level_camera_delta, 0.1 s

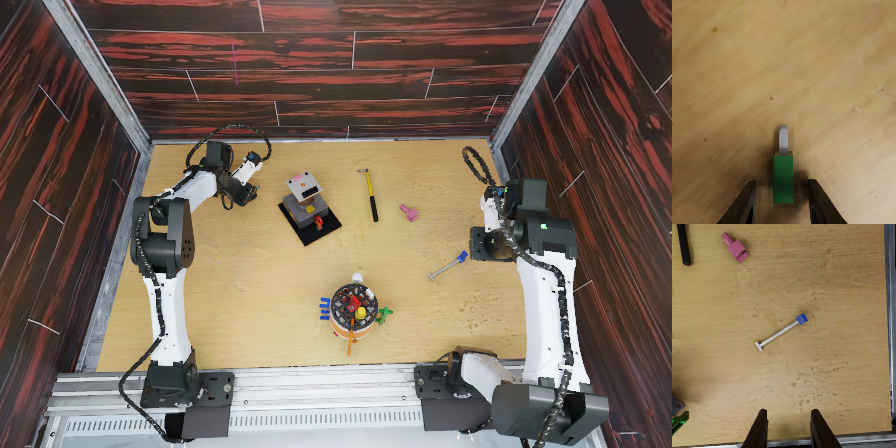R 320 707 356, 1 93 38, 100 0 -3, 27. L -247 922 640, 28 86 42, 81 2 -58, 37. Camera 936, 1 86 50, 100 -1 0

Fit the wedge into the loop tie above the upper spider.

R500500500500500500501 L500500500500500500496
